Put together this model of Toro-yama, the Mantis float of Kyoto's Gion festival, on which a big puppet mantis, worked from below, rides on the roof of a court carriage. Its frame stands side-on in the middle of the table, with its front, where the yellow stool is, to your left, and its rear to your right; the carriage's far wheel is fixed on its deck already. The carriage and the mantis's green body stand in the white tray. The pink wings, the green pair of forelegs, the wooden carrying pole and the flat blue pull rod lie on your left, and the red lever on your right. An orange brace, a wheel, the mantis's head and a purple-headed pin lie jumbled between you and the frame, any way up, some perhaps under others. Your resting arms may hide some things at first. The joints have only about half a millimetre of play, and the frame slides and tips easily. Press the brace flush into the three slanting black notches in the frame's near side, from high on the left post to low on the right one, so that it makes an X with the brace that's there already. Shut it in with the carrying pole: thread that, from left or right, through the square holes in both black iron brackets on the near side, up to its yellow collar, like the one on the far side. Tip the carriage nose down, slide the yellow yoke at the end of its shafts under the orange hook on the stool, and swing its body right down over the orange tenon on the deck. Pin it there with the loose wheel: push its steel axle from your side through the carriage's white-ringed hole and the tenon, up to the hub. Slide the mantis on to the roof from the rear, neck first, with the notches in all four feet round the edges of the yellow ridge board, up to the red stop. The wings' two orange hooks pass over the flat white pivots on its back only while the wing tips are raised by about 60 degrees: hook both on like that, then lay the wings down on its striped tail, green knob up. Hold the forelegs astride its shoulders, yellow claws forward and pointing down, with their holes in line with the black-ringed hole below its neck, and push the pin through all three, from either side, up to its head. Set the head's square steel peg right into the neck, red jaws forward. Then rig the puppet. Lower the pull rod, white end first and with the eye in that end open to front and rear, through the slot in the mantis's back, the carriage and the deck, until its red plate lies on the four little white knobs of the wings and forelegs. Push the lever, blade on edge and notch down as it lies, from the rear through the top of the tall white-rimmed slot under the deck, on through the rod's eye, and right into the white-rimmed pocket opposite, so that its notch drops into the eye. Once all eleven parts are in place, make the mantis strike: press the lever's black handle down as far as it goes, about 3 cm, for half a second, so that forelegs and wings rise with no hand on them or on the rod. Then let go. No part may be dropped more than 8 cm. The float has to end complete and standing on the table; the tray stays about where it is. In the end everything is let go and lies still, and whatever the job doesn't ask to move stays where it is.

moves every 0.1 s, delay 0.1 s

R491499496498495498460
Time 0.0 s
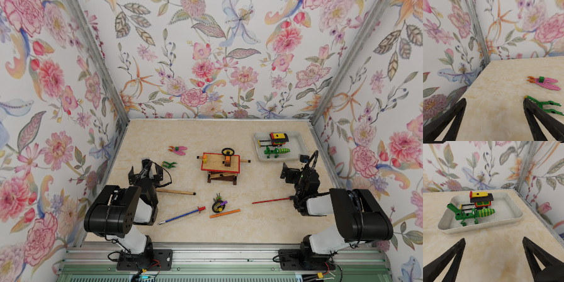C550 R601697381514529595599496486092 L429690377467513594593523529092

R482499492496489496460
R473497487494484493460
R466498483492479491478
R462503480489476490487
R462509478487476489500
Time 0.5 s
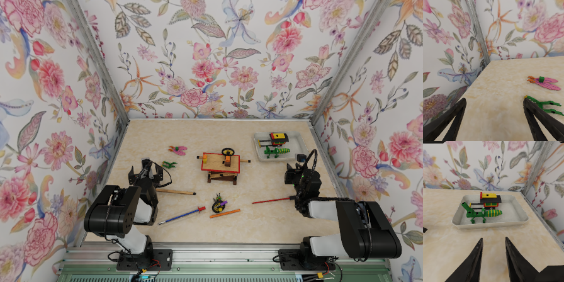C550 R595693379503530595600491499033 L429690377467513594593523529092

R461512477486475488500
R460511477486475488500
R461507479487475489500
R461503480488475489500
R462502479488475489500
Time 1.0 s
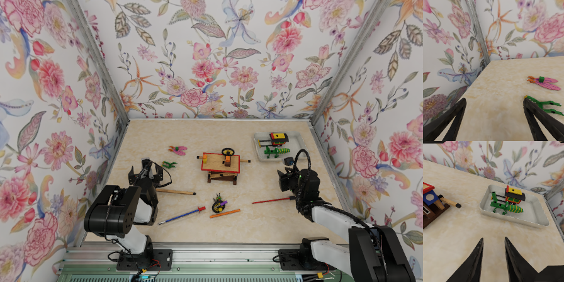C550 R581693372482543589594481529032 L429690377467513594593523529092

R462503477488475489500
R463503476488475489500
R464503476489475489500
R465502476489475489500
R465501475489475490500
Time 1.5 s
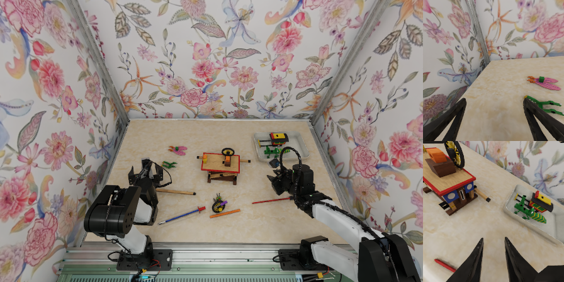C550 R567693367464556574578475557032 L429690377467513594593523529092

R465500475489475490500
R465502474489475490500
R466504473488475489500
R467504473488475489500
R467503473488476489500
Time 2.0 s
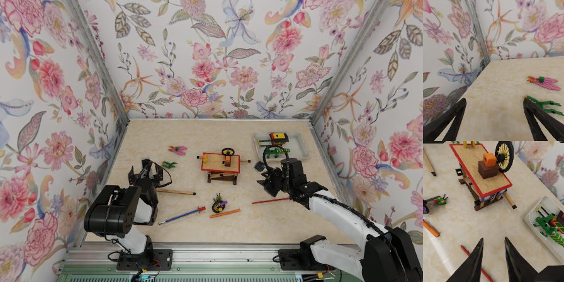C550 R553691360452568555555474579032 L429690377467513594593523529092

R468502473488476490500
R469502472488476490500
R470502472488476490500
R470502471488475490500
R470501470488475490500
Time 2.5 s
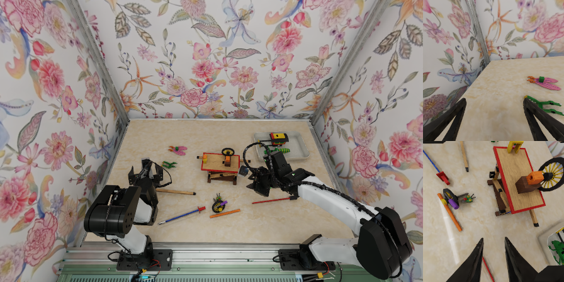C550 R540690354449579533527479594032 L429690377467513594593523529092

R472501470488475490500
R475501470489477490500
R483502474490482492500
R487502475490485493500
R490502478491486494500
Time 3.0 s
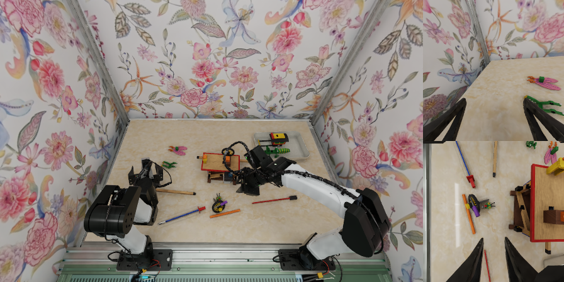C550 R528690348452587512501487599032 L429690377467513594593523529092

R489501480492487495500
R490501481492488495500
R492501482492490496500
R495501484493492497500
R496501484494493497500
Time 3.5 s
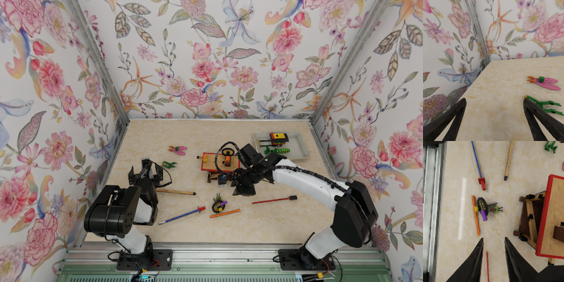C550 R523689345455589503489492599032 L429690377467513594593523529092

R495500484494492497500
R493499485494491497500
R494500486494492497500
R497501487494494498500
R499502487494495498500
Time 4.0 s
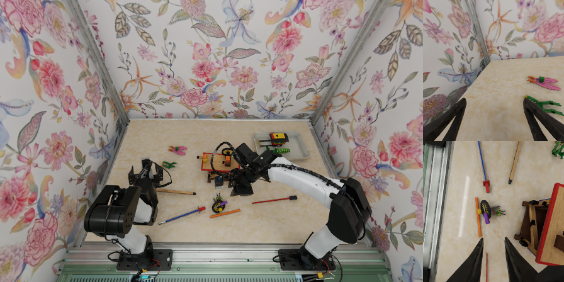C550 R521689344457590499483493598032 L429690377467513594593523529092

R500501488495496498500
R500500489495497499500
R500500489495497499500
R500500490496497499500
R500500491496497499500
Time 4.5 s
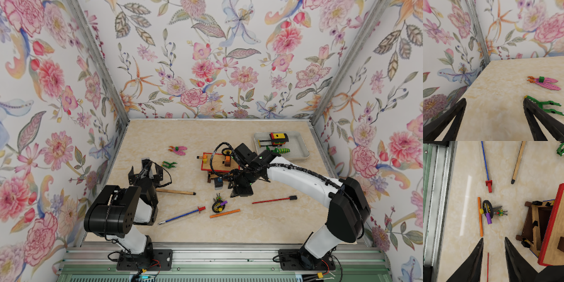C550 R521689343458591496481495598032 L429690377467513594593523529092

R500501493497498500500
R500501496
hold
hold
hold
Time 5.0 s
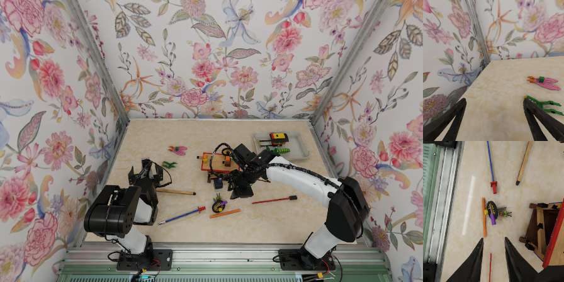C550 R520689341458591492479498598032 L429690377467513594593523529092

hold
R499502499504499496500
R497503497507498492500
R497504496511497487500
R498505500515498484500
R501505503518500482500
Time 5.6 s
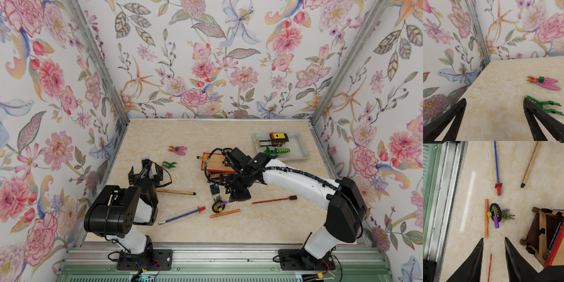C550 R518690337464593494473495596032 L429690377467513594593523529092

R502505504519501481500
R503505505519501480500
R503504507520501480500
R505503507520502480500
R505502507521502481500
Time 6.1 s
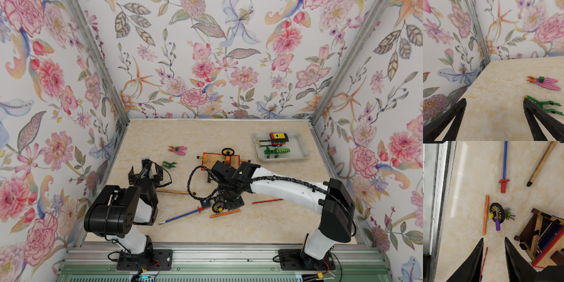C550 R515692334484598510463484592032 L429690377467513594593523529092

R505501507521501481500
R505500508521501482500
R507499509517502486500
R507498509517502486500
R506497509518502486500
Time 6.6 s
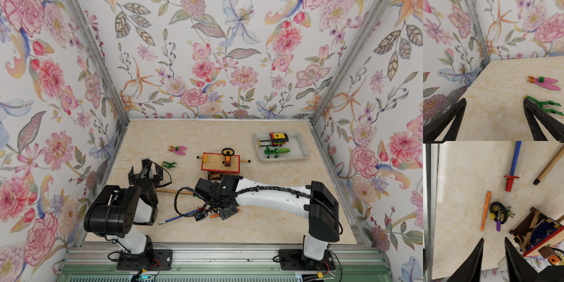C550 R513694332502596527454477586032 L429690377467513594593523529092

R504496508516501488500
R505497507514501489500
R507495508513502490500
R506494509512502493500
R506495509510502495500
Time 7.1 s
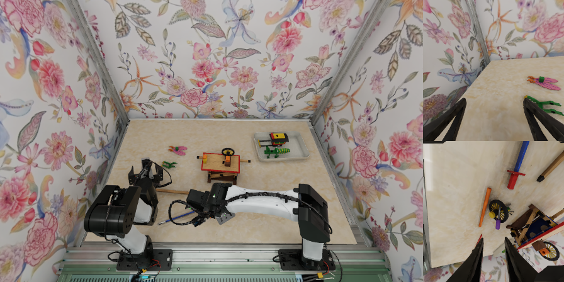C550 R512695331513592538449473582032 L429690377467513594593523529092

R507495509508502497500
R507495509507503497500
R507495508506503497500
R506496508506502497500
R505496507505502498500
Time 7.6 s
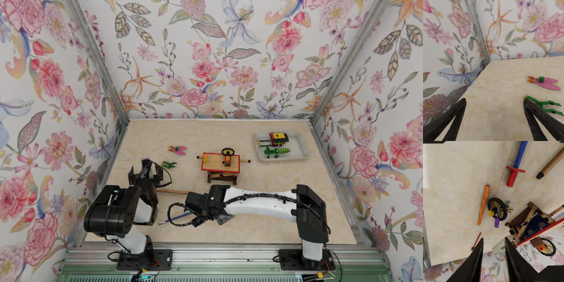C550 R513694332515590541449471581032 L429690377467513594593523529092

R503497505503501499500
R501499503
hold
hold
hold
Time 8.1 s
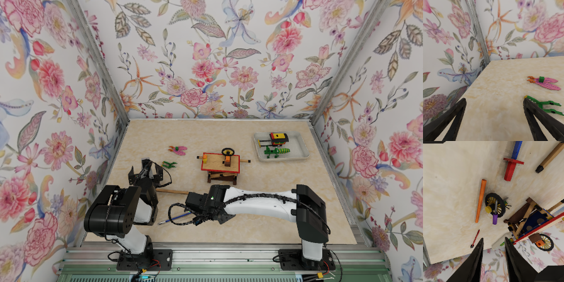C550 R514693333517588544450469581032 L429690377467513594593523529092

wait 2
R503509508498501504500
R506517514497502507500
R508522517496502509500
R503514512496501509500
R495506508498499511500
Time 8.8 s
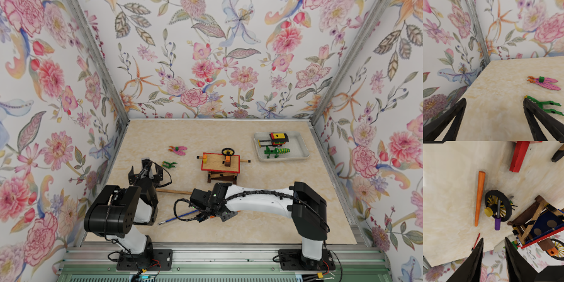C550 R518700337519589542453471583032 L429690377467513594593523529092

R491503505499498511500
R494506503498497509500
R495504502498498507500
R496502503499498506500
R496502503499498506500
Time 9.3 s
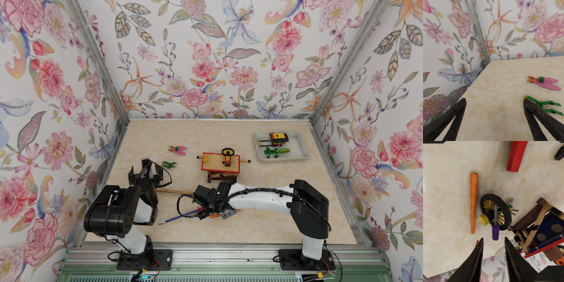C550 R518704340514590541455469584032 L429690377467513594593523529092

R498505502499498505500
R499505502499498504500
R498506503499498504500
R497504502499498504500
R498502501498498504500
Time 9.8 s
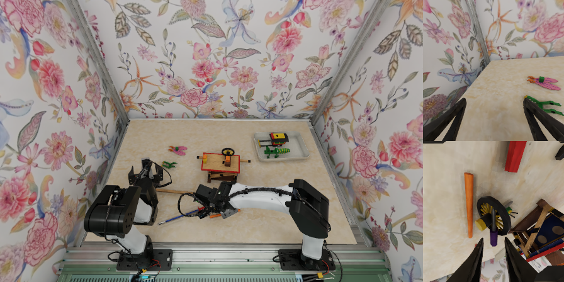C550 R518706341513590542455468583032 L429690377467513594593523529092

R498501499498498503500
R499501498498498503500
R499501497498499502500
R499501497498499502500
R499500498499499502500
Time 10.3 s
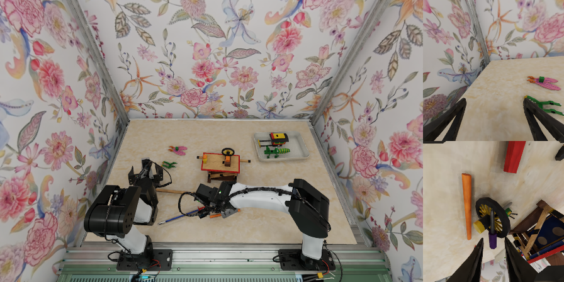C550 R517706342512590541455468583032 L429690377467513594593523529092

hold
R499498500
R498495501
R499495501
R499497501
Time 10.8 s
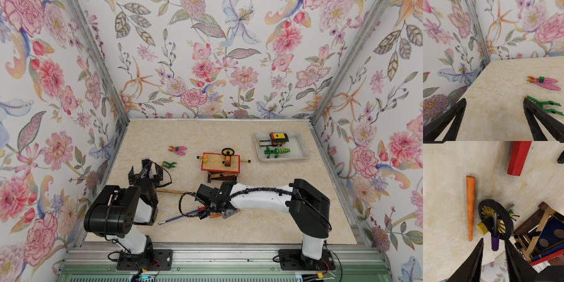C550 R517707341510591540455468583032 L429690377467513594593523529092

hold
hold
hold
R500500500500500500469
R500500500500500500469
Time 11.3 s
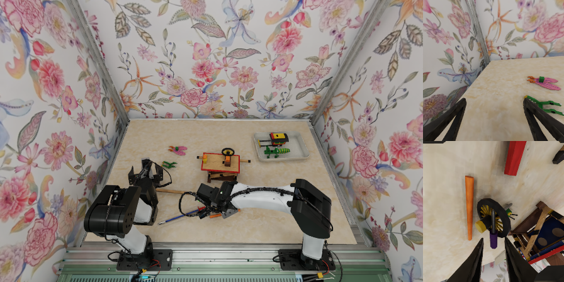C550 R517706341509591541455468583023 L429690377467513594593523529092

R500500500500500500487
R500500500500500500491
R500500500500500500491
R500500500500500500491
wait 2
R500486500
R501472500500501500491
R504459502497507502491
R507451504495513504491
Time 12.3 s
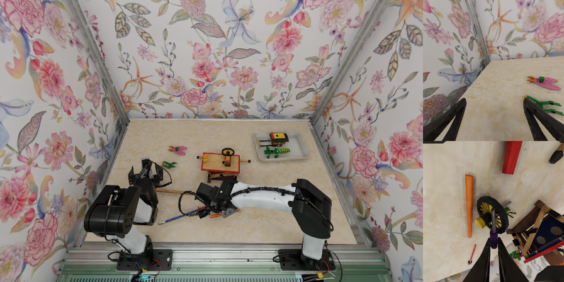C550 R517703341509591540455468583010 L429690377467513594593523529092

R513466504492519505491
R518486501489522504491
R520508497487523503491
R517518496486524504491
R512523498487525505491
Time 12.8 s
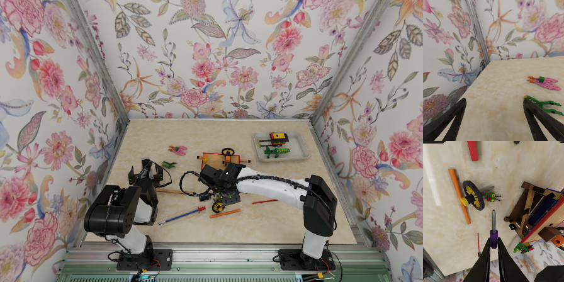C550 R521693345509595531478471593010 L429690377467513594593523529092

R511528498487526504491
R511532497487526503491
R511535496487526502491
R509533497487526503491
R508531498488526504491
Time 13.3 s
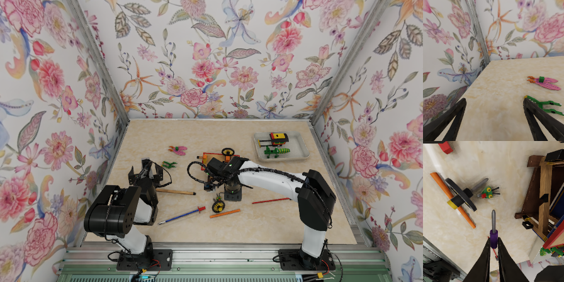C550 R526700347510598517509482598010 L429690377467513594593523529092

R508530498488527504491
R508530497488527503491
R506529496488524503491
R504528496489521502491
R502523494492515501491
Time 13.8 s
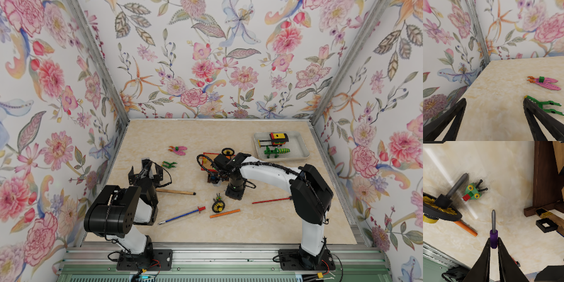C550 R530707348507600503539495592010 L429690377467513594593523529092

R500521494494510500491
R500520494495506500491
R500521495496504499491
R501522495496503498491
R501522495496503498491
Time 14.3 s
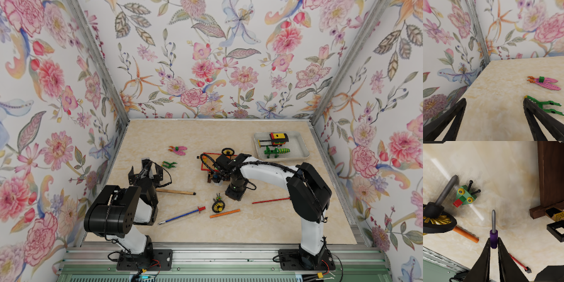C550 R531711348505600499547498588010 L429690377467513594593523529092

R501521496496502498491
R501519496496502498491
R501516496496502498491
R502514495497502498491
R502512494497502498491
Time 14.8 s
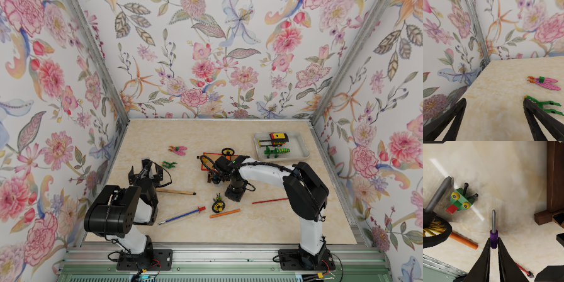C550 R530714348505600499548499588010 L429690377467513594593523529092

R503512494496502498491
R502510495497502498491
R501509495497501498491
R501507497
R501503498
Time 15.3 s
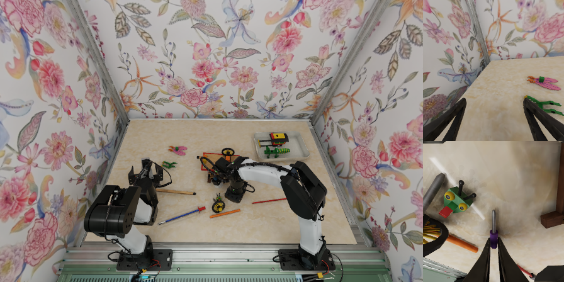C550 R531717347506600497549500587010 L429690377467513594593523529092

hold
hold
hold
R500500500500500500518
R500500500500500500518
R500500500500500500515
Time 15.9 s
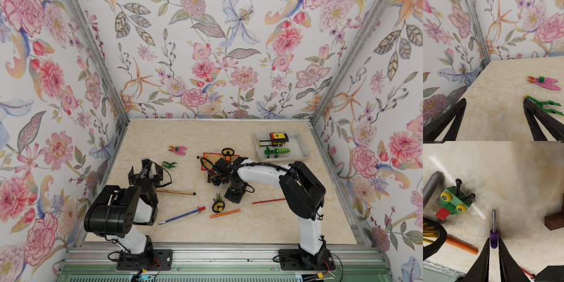C550 R531717347506600496549500587019 L429690377467513594593523529092

hold
R498489500
R497478499
R496469498500496500500
R495463498501493502500
R495467492501485503500
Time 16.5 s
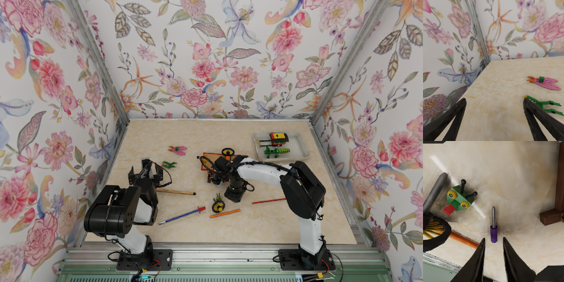C550 R531714347507600495549501587026 L429690377467513594593523529092

R496471487501479504500
R494475484502474505500
R495479483502472505500
R496483482501472504500
R496484484501472505500
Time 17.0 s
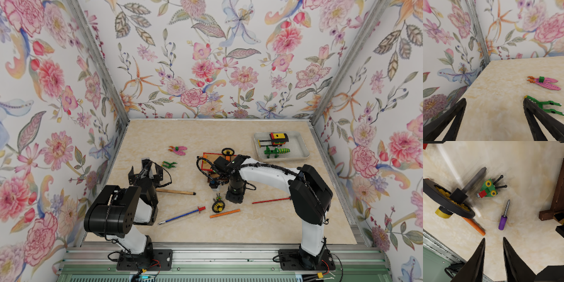C550 R529708343505600497529502596026 L429690377467513594593523529092

R495485485502472506500
R495485486502473506500
R493485491503478506500
R492486493503480506500
R493487493502482506500
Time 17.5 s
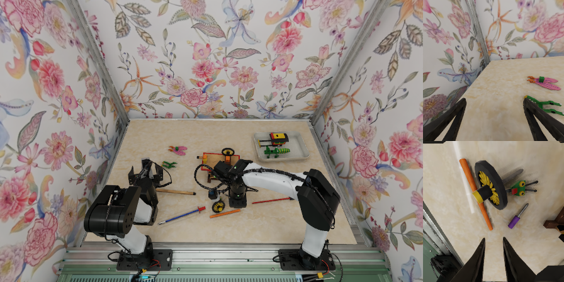C550 R529706338503600497501503600026 L429690377467513594593523529092

R494487492502482506500
R493488493502485505500
R493488493503485505500
R493488493502485505500
R495488495502488505500
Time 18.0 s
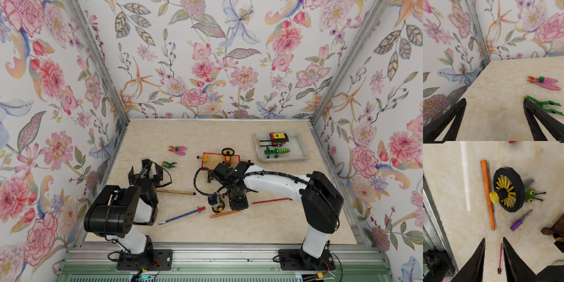C550 R528705335502600497485503599026 L429690377467513594593523529092

R495488498502492505500
R496490498502495504500
R496491499502496504500
R496491499502496504500
R495490499502497504500
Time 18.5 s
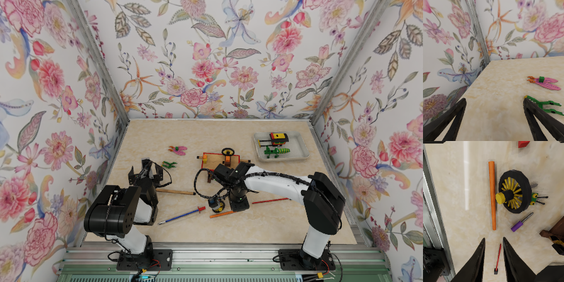C550 R528705335501600498479503598026 L429690377467513594593523529092

R495491499502497504500
R496494499501498502500
R498498500
hold
hold
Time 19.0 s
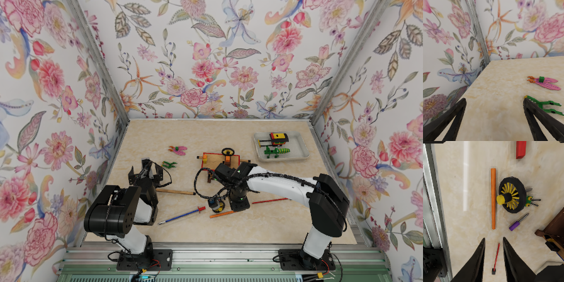C550 R526702334498600499476500597026 L429690377467513594593523529092

hold
R500513500
R499523500
R500528500
R500529500
R499527501
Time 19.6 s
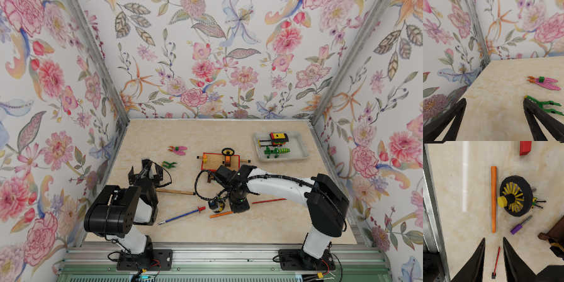C550 R527706334497600500476499597026 L429690377467513594593523529092

R499526501
R499523500
R500518500
R501517500
R501517499
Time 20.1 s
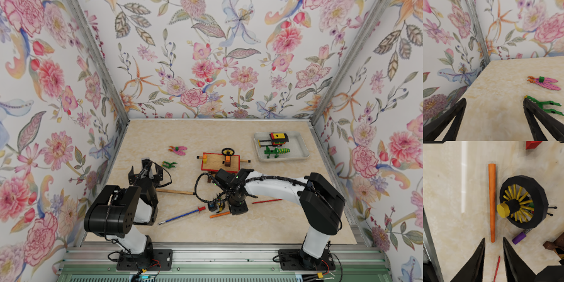C550 R526711335496600500476499597026 L429690377467513594593523529092

R502519498
R503520498498501498500
R503519498498501498500
R503515498
R503512498
